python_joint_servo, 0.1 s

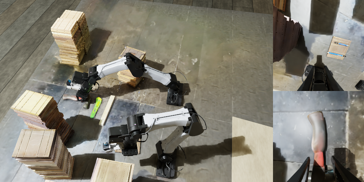R joints 17 147 127 -42 3 17, 584 -66 35, 47 8 -88, 0 -100 -9, 53. L joints 21 66 65 -79 1 1, 188 301 189, 16 5 -99, 34 -94 0, 23. Camera 55 705 1193, 13 -60 -79, -98 -20 0
right.servo_j([0.291, 2.566, 2.218, -0.735, 0.055, 0.291])
right.gripper.move(0.053)
left.servo_j([0.372, 1.153, 1.136, -1.387, 0.014, 0.020])
left.gripper.move(0.023)

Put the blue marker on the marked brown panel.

right.servo_j([0.219, 2.372, 2.237, -0.839, 0.011, 0.223])
right.gripper.move(0.054)
left.gripper.move(0.024)
